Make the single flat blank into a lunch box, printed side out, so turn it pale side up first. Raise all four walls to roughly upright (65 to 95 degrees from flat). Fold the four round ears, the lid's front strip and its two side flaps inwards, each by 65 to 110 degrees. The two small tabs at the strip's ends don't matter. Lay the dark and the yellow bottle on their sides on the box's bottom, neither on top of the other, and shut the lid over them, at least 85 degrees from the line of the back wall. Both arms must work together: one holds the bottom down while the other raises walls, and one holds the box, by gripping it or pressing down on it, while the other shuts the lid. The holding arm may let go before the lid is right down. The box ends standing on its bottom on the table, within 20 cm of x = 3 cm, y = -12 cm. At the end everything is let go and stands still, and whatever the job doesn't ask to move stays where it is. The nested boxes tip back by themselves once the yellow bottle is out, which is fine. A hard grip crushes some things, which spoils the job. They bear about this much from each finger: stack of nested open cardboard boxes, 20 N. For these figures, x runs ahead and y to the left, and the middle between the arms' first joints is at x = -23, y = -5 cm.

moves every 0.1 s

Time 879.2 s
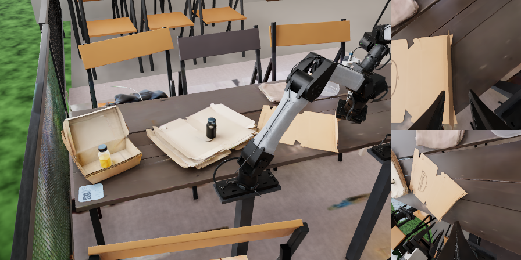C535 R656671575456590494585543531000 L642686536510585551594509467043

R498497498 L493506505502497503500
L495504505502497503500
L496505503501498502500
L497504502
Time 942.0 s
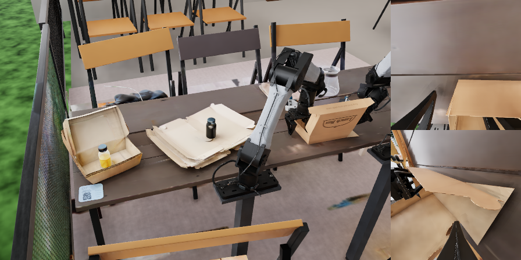C535 R648700545432564465562576517000 L601704542495600498596505527073

R519500511503498497500 L470528476488500514500
R546501524505500494500 L471528476488501513500
R551503554507506492500 L470528475488501514500
R542506569506508489500 L471528475488501514500
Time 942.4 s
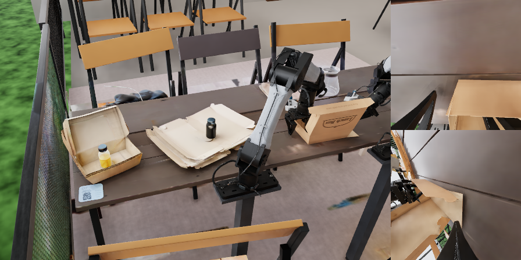C535 R659700559431568475566573516000 L601704542495600498596505527073

R506506574506506490500 L471528475488501514500
R478506575507505492500 L470528476488500514500
R464505538504503495500 L470528476488500514500
R461505506502501498500 L470528476488500514500
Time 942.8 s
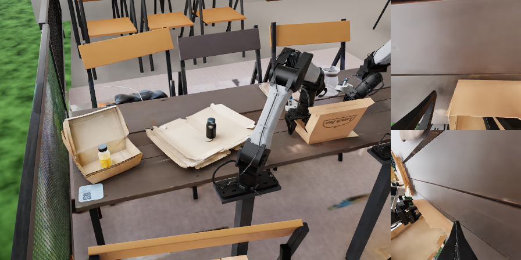C535 R653700577435574482571567521000 L601704542495600498596505527073

R478505483500501499500 L470528476488501514500
R492502479 L470528475488501514500
R501498481504501500500 L471528475488501514500
R504498480504501500500 L470528475488500514500
